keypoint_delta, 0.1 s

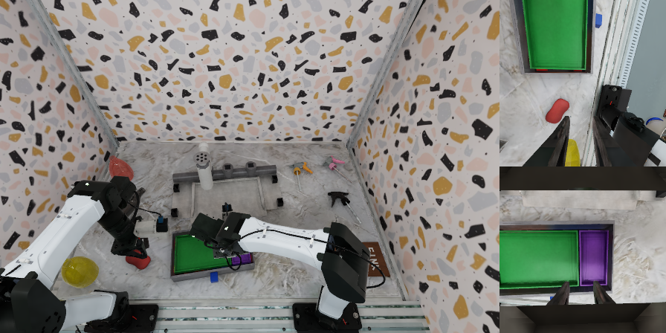R -48 757 309, -3 94 33, 99 -2 15, 36. L -297 710 272, 29 94 -19, 16 -25 -95, 30. Camera 873, 1 77 64, 100 -1 0

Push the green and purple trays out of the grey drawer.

R500503501496501499505501500 L500500500501499496499501504
